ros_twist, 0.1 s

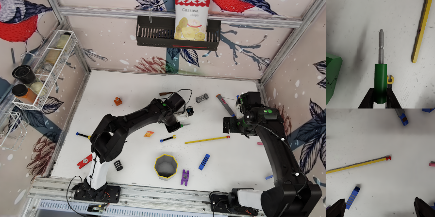R 285 -288 194, 26 0 -96, 0 -100 0, 89. L 331 -27 82, 13 -32 -94, -90 -43 2, 15. Camera -92 14 935, 53 3 -85, 8 -100 1

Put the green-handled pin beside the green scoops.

right_twist: {linear: {x: 0.000, y: 0.000, z: 0.000}, angular: {x: 0.00, y: 0.00, z: 0.00}}
right_gripper: {position: 0.089}
left_twist: {linear: {x: 0.011, y: -0.130, z: -0.033}, angular: {x: -0.11, y: -0.05, z: 0.24}}
left_gripper: {position: 0.000}
